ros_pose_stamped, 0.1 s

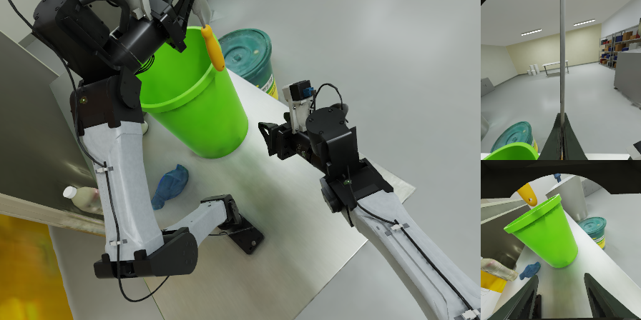R 245 282 254, 15 97 -20, 88 -22 -41, 69. L 260 394 526, 100 -5 5, -4 -98 -18, 4. Camera 52 1 707, 14 53 -84, 65 -69 -32
right_pose: {position: {x: 0.2451, y: 0.2817, z: 0.2541}, orientation: {x: -0.684, y: -0.367, z: -0.380, w: 0.503}}
right_gripper: {position: 0.0693}
left_pose: {position: {x: 0.2604, y: 0.3943, z: 0.5262}, orientation: {x: -0.685, y: 0.079, z: -0.722, w: 0.048}}
left_gripper: {position: 0.0038}

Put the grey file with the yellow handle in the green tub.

right_pose: {position: {x: 0.2731, y: 0.2518, z: 0.2770}, orientation: {x: -0.690, y: -0.359, z: -0.406, w: 0.480}}
right_gripper: {position: 0.0699}
left_pose: {position: {x: 0.2568, y: 0.4320, z: 0.5364}, orientation: {x: -0.666, y: 0.167, z: -0.715, w: 0.135}}
left_gripper: {position: 0.0000}
